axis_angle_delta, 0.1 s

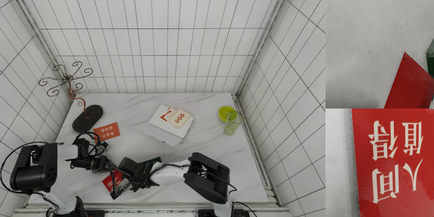R 159 124 25, 18 54 -82, 66 56 51, 30. L 223 197 14, 4 -80 -60, -10 -60 79, 8. Camera -116 -53 876, 65 0 -76, 0 -100 0

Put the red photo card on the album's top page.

right position: 1.4 2.1 3.3; rotation: 0.74 -0.67 0.00 18.5; gripper: 3.1
left position: -1.5 0.3 -1.6; rotation: 0.81 0.51 -0.29 5.2; gripper: 0.9
